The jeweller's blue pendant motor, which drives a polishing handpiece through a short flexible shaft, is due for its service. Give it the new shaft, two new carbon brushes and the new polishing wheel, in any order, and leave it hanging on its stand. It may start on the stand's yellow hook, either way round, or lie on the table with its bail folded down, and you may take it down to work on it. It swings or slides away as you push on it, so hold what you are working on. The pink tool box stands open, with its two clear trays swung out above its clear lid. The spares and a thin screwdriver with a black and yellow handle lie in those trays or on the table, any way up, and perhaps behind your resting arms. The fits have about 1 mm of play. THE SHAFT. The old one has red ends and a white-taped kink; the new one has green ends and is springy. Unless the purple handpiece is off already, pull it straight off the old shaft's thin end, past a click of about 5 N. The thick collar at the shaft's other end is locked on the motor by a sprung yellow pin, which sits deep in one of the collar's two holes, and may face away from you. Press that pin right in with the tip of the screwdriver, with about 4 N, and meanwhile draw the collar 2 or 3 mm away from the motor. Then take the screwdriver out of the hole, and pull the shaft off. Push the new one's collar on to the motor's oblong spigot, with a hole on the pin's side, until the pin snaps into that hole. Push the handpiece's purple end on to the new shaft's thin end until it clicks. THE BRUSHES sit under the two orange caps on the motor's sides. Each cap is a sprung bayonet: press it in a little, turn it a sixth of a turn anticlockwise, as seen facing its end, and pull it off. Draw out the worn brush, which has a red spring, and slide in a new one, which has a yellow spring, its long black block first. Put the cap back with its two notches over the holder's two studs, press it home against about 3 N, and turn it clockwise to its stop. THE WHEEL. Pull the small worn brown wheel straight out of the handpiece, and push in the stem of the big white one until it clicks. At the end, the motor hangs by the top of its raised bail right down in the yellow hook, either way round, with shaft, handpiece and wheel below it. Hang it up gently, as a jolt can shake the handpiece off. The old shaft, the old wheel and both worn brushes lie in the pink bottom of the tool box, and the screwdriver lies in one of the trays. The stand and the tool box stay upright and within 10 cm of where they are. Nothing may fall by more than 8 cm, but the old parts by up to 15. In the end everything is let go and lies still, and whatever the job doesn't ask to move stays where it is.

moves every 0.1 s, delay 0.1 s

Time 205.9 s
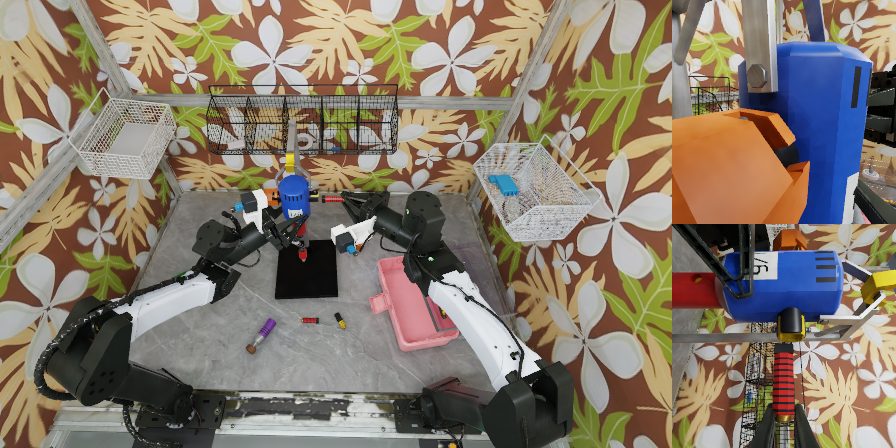C550 R507622371423501563501400503013 L484628371583471547550501413062

R502495502502500501500
R500495501
R500496501
R500495501
R500495501
R500496501
R500495501
R500495501
R500495501
R500495501
R500496501
R501495501
R500496501
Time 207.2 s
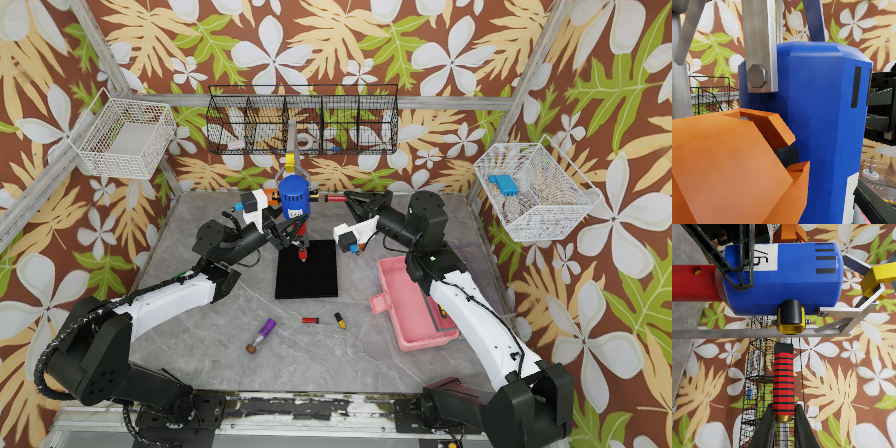C550 R508622372423501564501400502013 L484628371583471547550501413062

R500497501
R500497501
R500497501
R500497501
R500497501
R500497501
R500497501
R500497501
R500498501
hold
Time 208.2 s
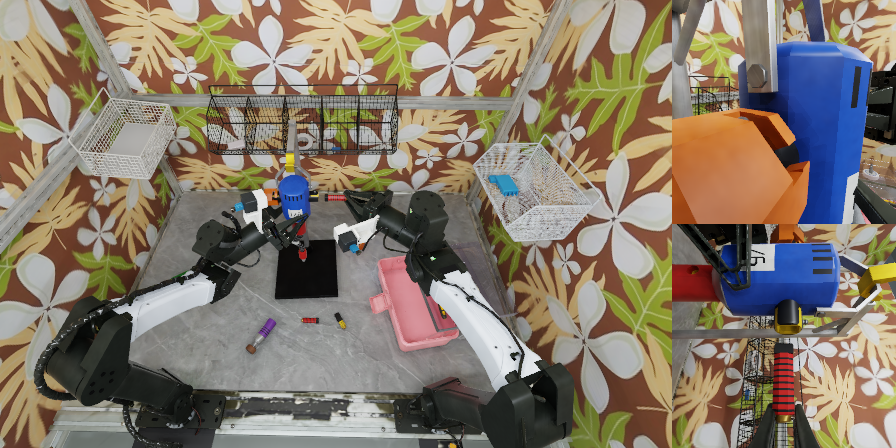C550 R508621372423500564502400502013 L484628371583471547550501413062

hold
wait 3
R506513502492503498500
R512525503485507497500
R521542504475512493500
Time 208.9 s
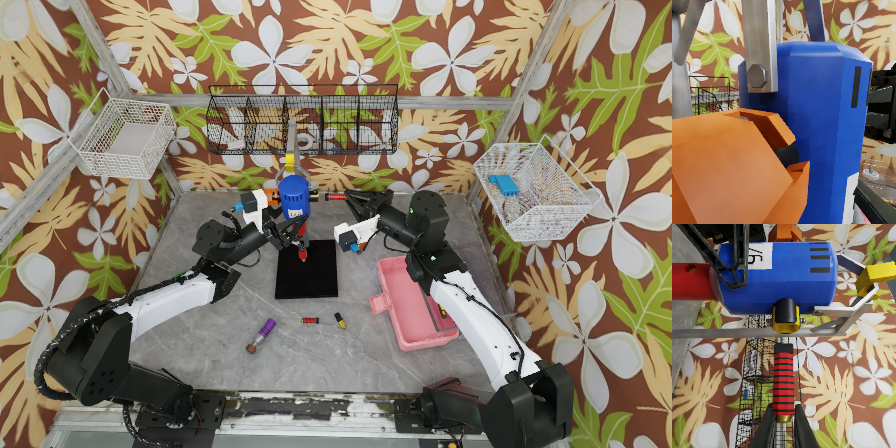C550 R509622372423500564502400503013 L484628371583471547550501413062

R529554502468515490500
R538570502462519486500
R543584501457522484500
R547591496455523481500
